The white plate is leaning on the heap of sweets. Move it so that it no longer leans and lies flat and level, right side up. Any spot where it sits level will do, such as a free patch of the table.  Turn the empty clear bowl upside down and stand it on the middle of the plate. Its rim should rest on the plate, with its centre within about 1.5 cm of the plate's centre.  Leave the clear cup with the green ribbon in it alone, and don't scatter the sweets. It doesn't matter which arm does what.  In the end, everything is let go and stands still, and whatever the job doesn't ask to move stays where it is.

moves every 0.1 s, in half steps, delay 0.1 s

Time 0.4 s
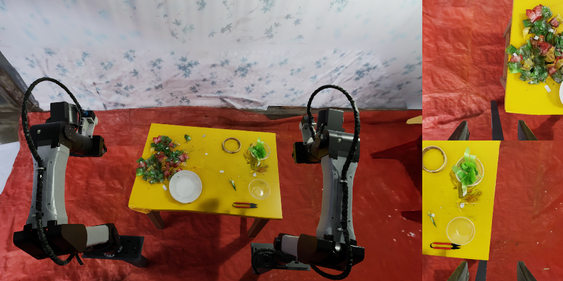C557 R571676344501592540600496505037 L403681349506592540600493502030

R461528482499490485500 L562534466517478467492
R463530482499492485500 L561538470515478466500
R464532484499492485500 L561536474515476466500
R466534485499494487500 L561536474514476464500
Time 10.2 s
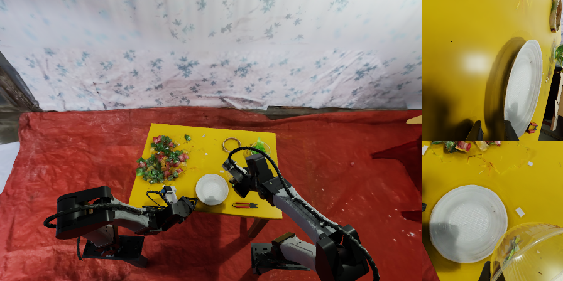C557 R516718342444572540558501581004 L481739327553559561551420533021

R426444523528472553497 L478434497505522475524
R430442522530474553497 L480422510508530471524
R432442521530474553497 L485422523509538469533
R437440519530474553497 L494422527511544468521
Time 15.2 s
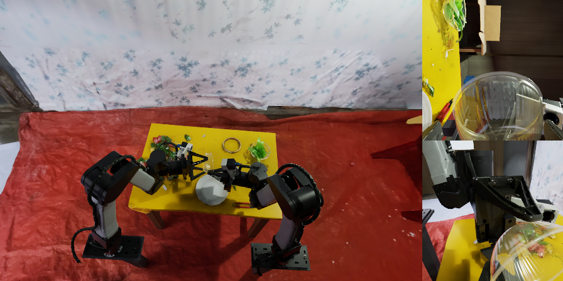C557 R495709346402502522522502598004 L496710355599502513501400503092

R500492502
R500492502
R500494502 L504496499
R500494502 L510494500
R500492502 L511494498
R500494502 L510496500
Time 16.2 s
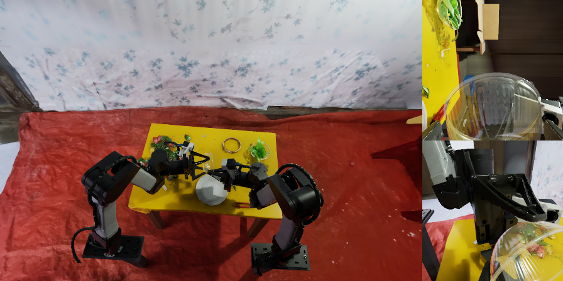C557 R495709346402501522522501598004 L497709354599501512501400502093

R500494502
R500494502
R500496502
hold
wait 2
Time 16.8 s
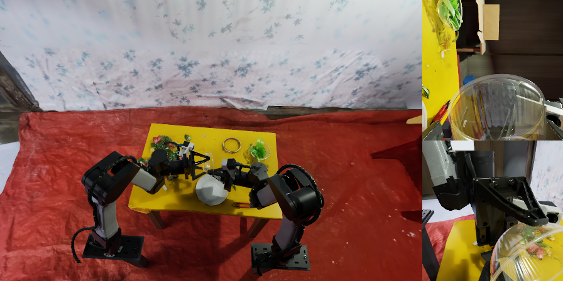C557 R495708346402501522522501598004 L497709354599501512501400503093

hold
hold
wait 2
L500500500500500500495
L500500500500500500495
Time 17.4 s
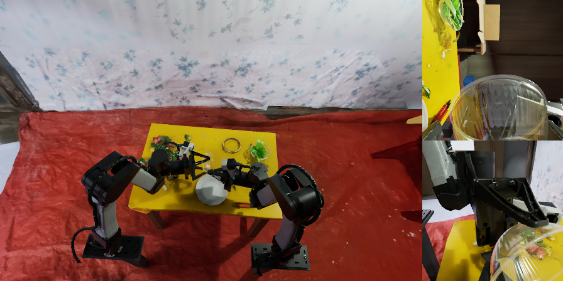C557 R495708346402501522522501598004 L497709354599501512501400503091

L500500500500500500494
L498502500500500500494
L498502500500500500494
L498502498500500500494
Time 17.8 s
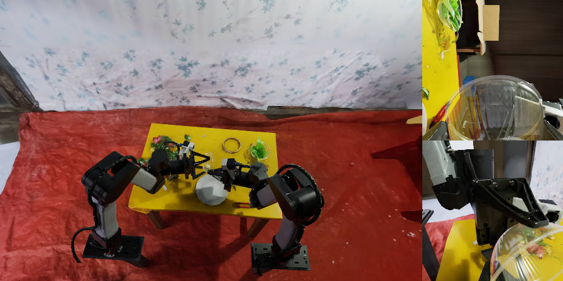C557 R495709346402502522522502597004 L498708355599501513501400502083

R500496502 L498504498500500500494
L498506498498500502494
L498506498498500502495
L498506498498500502495
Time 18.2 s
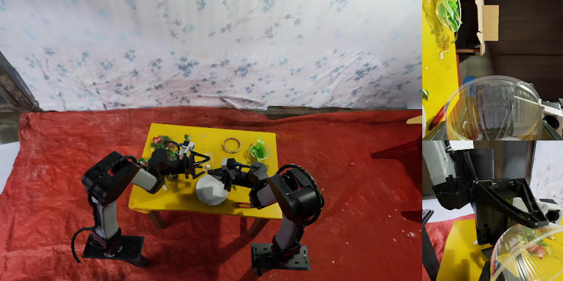C557 R495709346402502522522502598004 L498708355599501513500400502081

L498506498498500502507
L498506498
L498506498
L498506498
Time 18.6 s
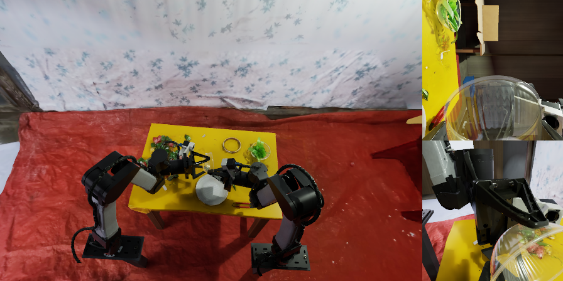C557 R495709346402502522522502597004 L497708355599501513500400502081

L498506498
L498506498
L498506498
L498506498
L498506498
L498506498
L498506498
L498504498
L498504498
L498506498
L498506498
L498504498
L498504498
L498504498
L498506498
L498506498
L498506498
L498506498
L498506498
L498504498
L498506500
L500504500
R500498500500500500533 L500504500
R500498500500500500533 L500504498
R500502498498500500523
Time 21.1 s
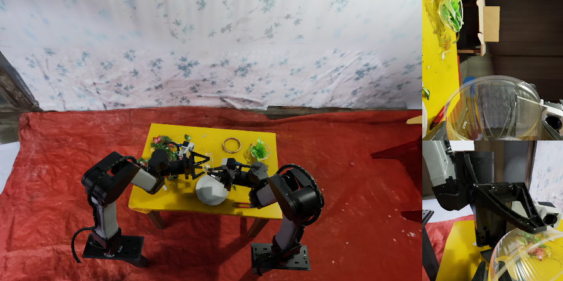C557 R495706347402499522522497598035 L497711354599504514503400506081

R503522495491500496500 L503484505507500495500
R503522495489500496500 L503484505507500495500
R503522495489500496500 L503484505507502495500
R514522491489500496500 L503484505507502495500
R525522489489500496500 L503484505507502495500
R546518485489500496500 L500484502509504506500
R562520478487498495500 L496484501509506516500
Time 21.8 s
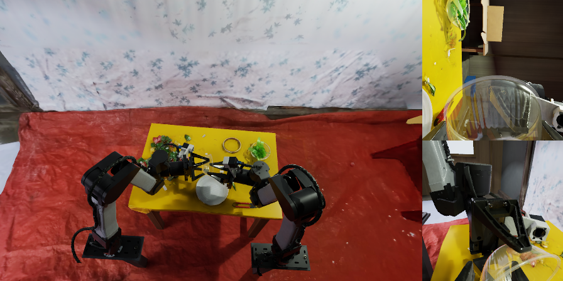C557 R498704348403498524524496597036 L497711354599505513504400506081

R575516473481502492500 L490484500510508529500
R582514470474508488500 L485478501511508535500
R563524470468506487500 L484478507512508529500
R561532474456510485500 L485492501510508531500
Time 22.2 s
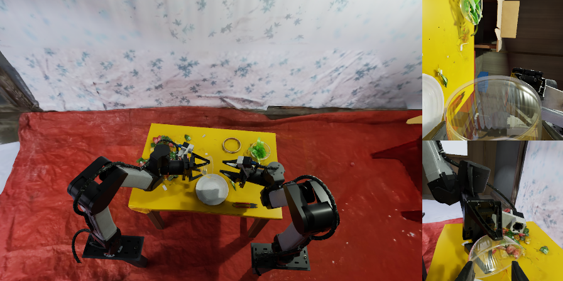C557 R511696347405496530530488594036 L495710352598520509520402503081

R564548479444512484500 L487506493506508532500
R577546481438518483500 L488504487507508534500
R555554481443512488500 L493490494510504522500
R551550482441510490500 L501486496514504521500
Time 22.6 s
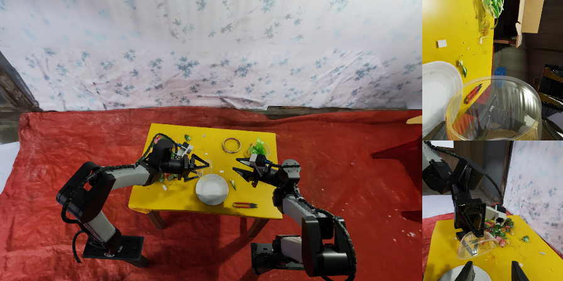C557 R522691347409504541540489591036 L493714350593537505536407504081

R557550481437512491500 L509490496513504525500
R571530482439518489500 L515488495513506527500
R548532475446510495500 L514478503514504519500
R543536470443510498500 L511480504514504519500
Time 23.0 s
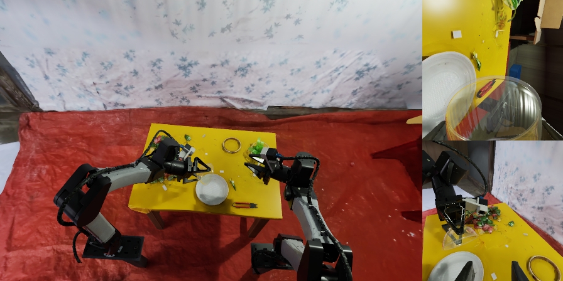C557 R533686349415514550550494586036 L494717347587549501549413502081

R547536469439512499500 L512484502514504523500
R561514472441518498500 L518484502515504528500
R539518469451510502500 L515482505514504519500
R537524469445516501500 L513496505512504529500
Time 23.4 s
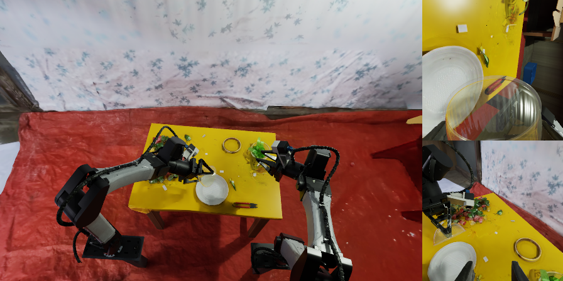C557 R543680350421523557558498581036 L496716344580560500560420497081

R541528472438522501500 L514508503509504537500
R536524475445520501500 L515504507510502531500
R528524475449518502500 L516512501509504535500
R520534472448516505500 L510522500507504542500
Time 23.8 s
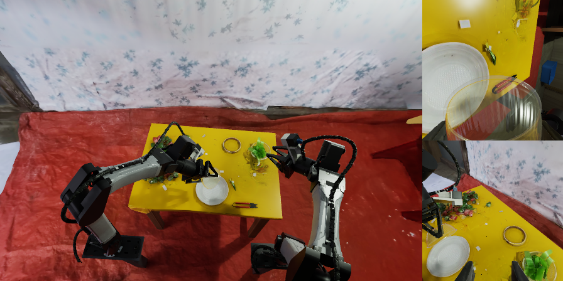C557 R550676350429533562566502575036 L498718342569572498572431493081

R514540474453514509500 L517526506508506549500
R503540474459508510500 L516528503509508553500
R493546474463504513500 L508534502509508555500
R493542476467502513500 L498534502507506555500
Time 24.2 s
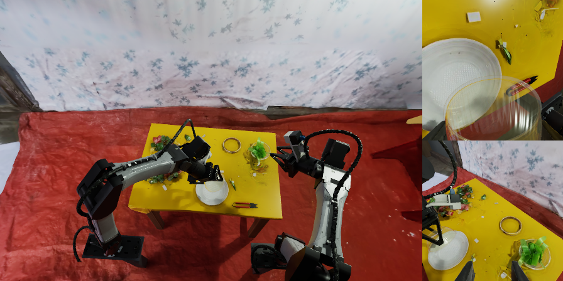C557 R552676350433539563571506570036 L502723341550587496586450488081

R492538478470500514500 L493526505507502542500
R490536478470500514500 L489522506508502540500
R490536478472500515500 L488516510506502538500
R490534480472500515500 L495514513507504536500
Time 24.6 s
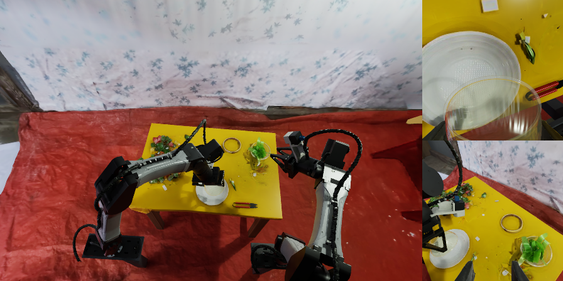C557 R552677350433540563571507570036 L502727340531595496594469484081

R492534480472500515500 L494516511507506542500
R492534480472500515500 L489518506506506548500
R492534480472500515500 L489512506506504540500
R492534480472500515500 L483510505505504536500
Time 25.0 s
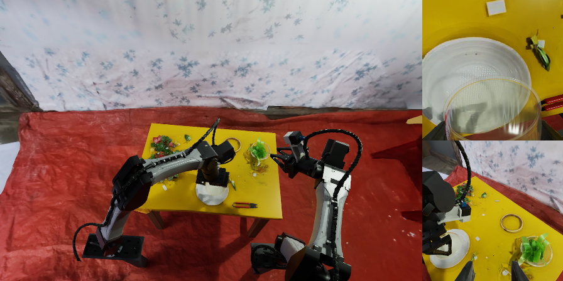C557 R552677350433540563571507570036 L504730341513599497597486480081

R490534480472500515500 L476508505505502534500
R490530480475500513500 L484502509505502524500
R490524480480500510500 L486502509505500515500
R490520480481500510500 L488500508504500511500
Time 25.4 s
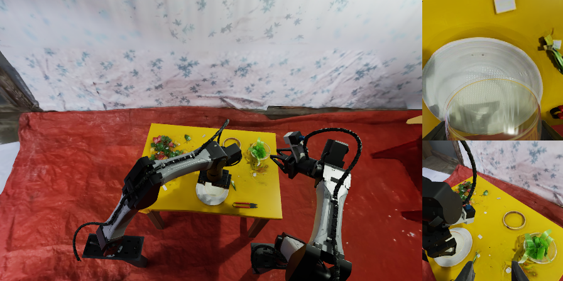C557 R552679349433541561571511570036 L502731340502600497598498478081

R492520482482500508500 L494498507505500507500
R492520482482500508500 L498496508505500505500
R492520482484500509500 L502498511
R491518484484500509500 L502498511
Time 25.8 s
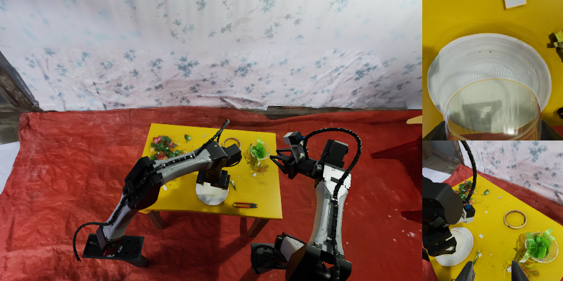C557 R552679349433542561571512570036 L500731340500600497598499478081

R491518484484500509500 L504498511
R491518484484500509500 L504498511
R491518484484500509500 L504498511
R491518484484500509500 L502500511
R493518484486500507500 L502500509
R494514489489500506500 L502500509
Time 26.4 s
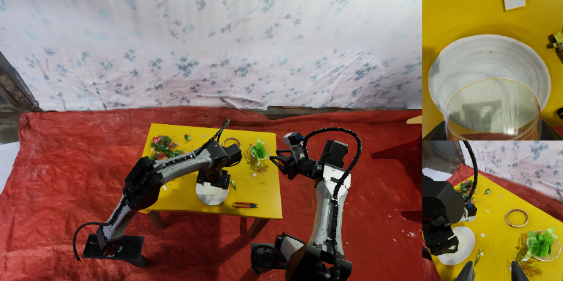C557 R552680348432543560571515569036 L501731341500600498598500478081

R496512491491500504500 L503500507
R497510493493500505500 L503500507
R497510495495500503500 L501500506
R498508498 L501500506
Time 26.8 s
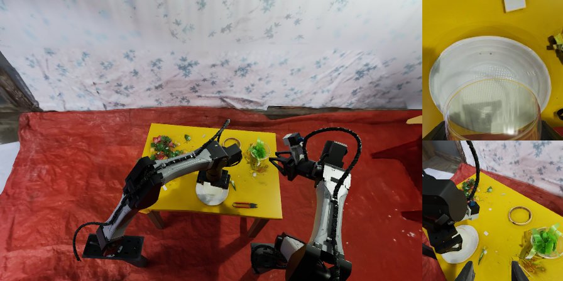C557 R552680347432543559570517569036 L501731341500600498598500478081

R498508498 L501500506
R498508498 L501500506
R498508498 L501500506
R498508498 L501500504
R498508498
R498508498
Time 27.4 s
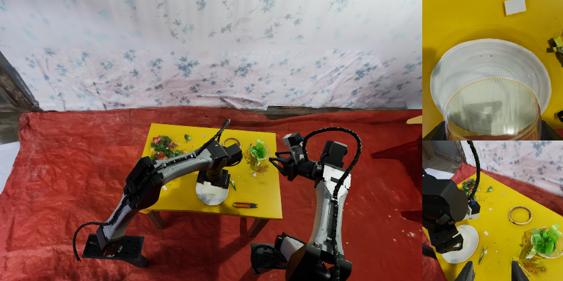C557 R552680347432543559570517569036 L501731341499600499598501478081

R498506498
hold
hold
hold
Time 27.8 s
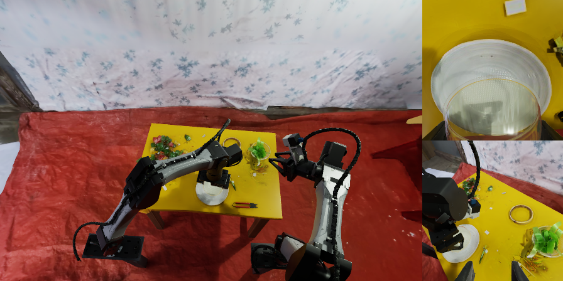C557 R551681347432543559570518569036 L501731341499600499598501478081

L496514501
L487530501
L487542501
L491544502
L503530507
L505526507503500495500
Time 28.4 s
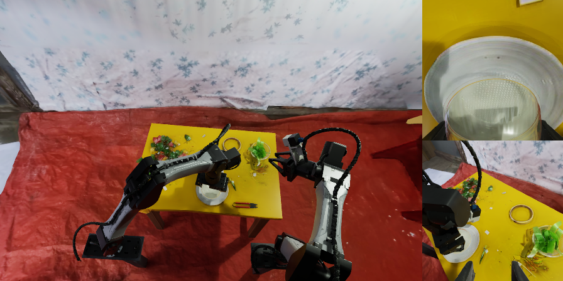C557 R551681347432543559570519569036 L499737341498600499598502478081

L501526504
L497524504
L497516504500500498514
L497514504500500500512
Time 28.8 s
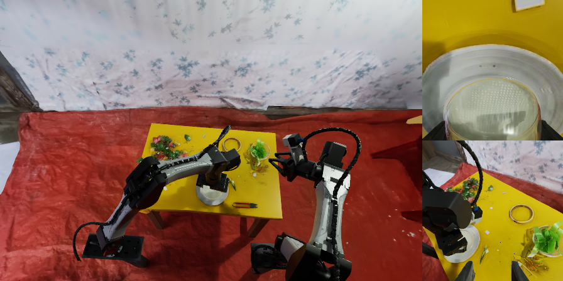C557 R551681347432544558570519568036 L500739341499600499598501478085

L496512501500500500508
L494510501
L496510501
L494510501
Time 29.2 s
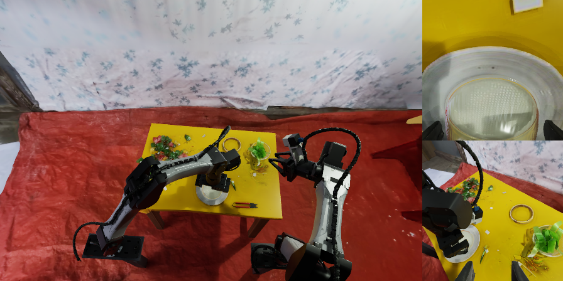C557 R551681347432544558570519568036 L500739341499600500598501478092

L494500501
L494490501
L494466501
L494440501
L496418501
L492410500
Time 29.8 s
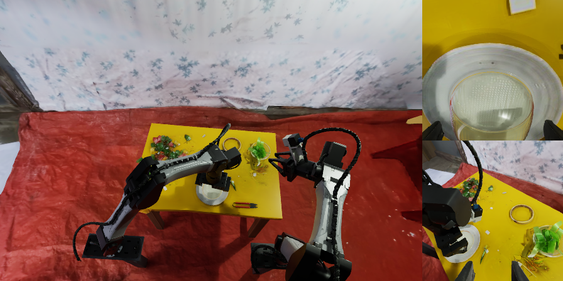C557 R551681347431543558570519569036 L501733342499600500598500478092

L486422497
L485436495
L483460494
L485474495
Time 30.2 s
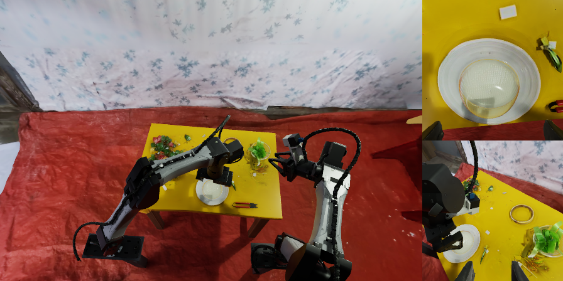C557 R551681347431543558570519569036 L501724342499600500598501478092

L488484498
L492486500
L494486501
L496486501
